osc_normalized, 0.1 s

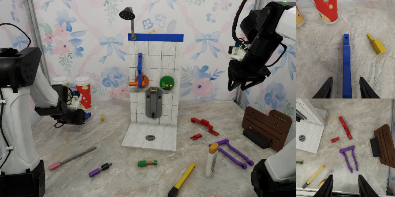R 250 -291 278, 47 4 -88, 10 -100 0, 41. L 449 323 46, 76 -10 -64, -14 -99 0, 44. Camera -317 18 484, 92 -2 -40, -2 -100 1

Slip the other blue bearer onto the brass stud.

[0.000, 0.000, 0.000, 0.000, 0.000, 0.000, 0.11, 0.017, 0.004, -0.016, -0.001, -0.005, 0.001, 0.05]
